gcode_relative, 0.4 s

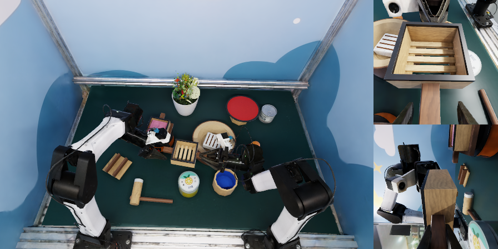R 280 -49 158, 15 99 0, 0 0 -100, 16. L 300 95 151, -16 -81 -57, -98 17 3, 51. Camera -80 7 901, 56 1 -83, 3 -100 1

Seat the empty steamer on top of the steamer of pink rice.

T1 G91 G1 X0.1 Y0.2 Z0.3 A0.0 B0.0 C0.0 S0.0
T2 G91 G1 X-0.3 Y-7.5 Z-3.4 A0.3 B0.3 C0.1 S52.1
